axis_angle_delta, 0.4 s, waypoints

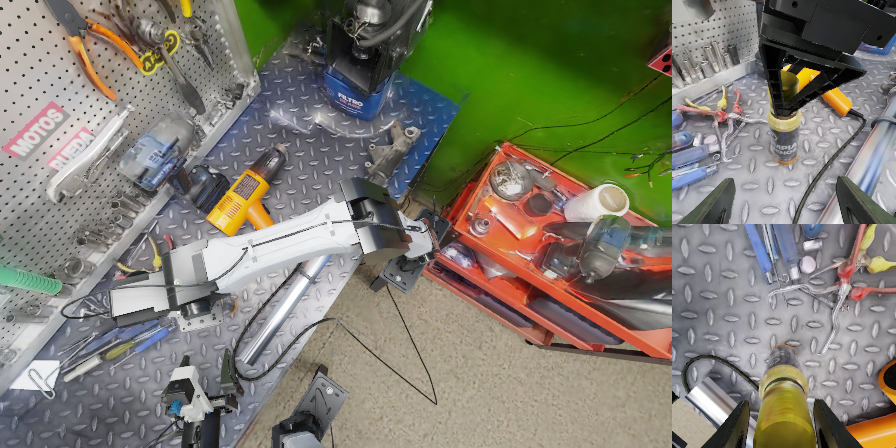R 295 131 146, 21 22 -95, 73 -68 0, 47. L 225 203 140, 63 -69 -35, -74 -67 0, 72. Camera 66 19 804, 15 -23 -96, -83 -56 0

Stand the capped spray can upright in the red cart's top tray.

right position: -0.1 -0.1 0.0; rotation: 0.66 -0.75 0.00 0.3; gripper: 4.2
left position: 0.0 0.0 0.0; gripper: 7.2
